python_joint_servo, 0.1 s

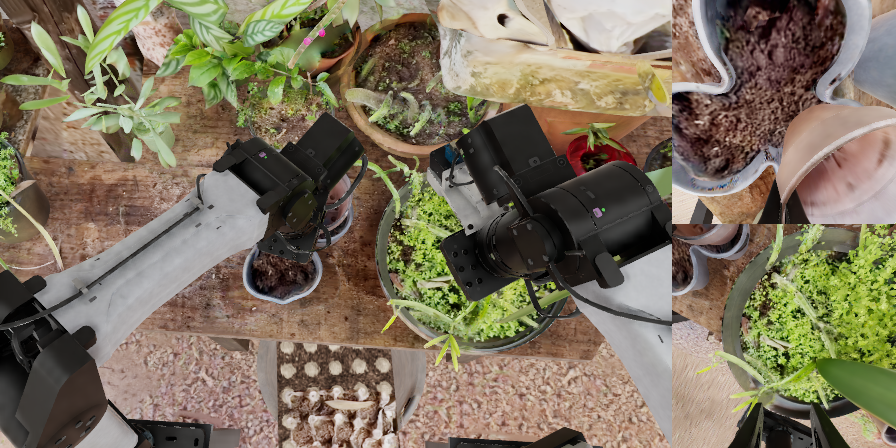R joints 28 80 86 -84 0 -3, 232 -151 221, 17 9 -98, 50 -86 1, 35. L joints -38 103 82 -59 -5 -113, 302 53 104, 19 -3 -98, 95 -25 20, 4. Camera 51 -7 797, 35 2 -94, 5 -100 0
right.servo_j([0.484, 1.400, 1.494, -1.470, 0.006, -0.052])
right.gripper.move(0.035)
left.servo_j([-0.659, 1.795, 1.428, -1.031, -0.089, -1.979])
left.gripper.move(0.004)

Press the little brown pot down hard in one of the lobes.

right.gripper.move(0.036)
left.servo_j([-0.670, 1.804, 1.401, -1.012, -0.100, -1.989])
left.gripper.move(0.000)
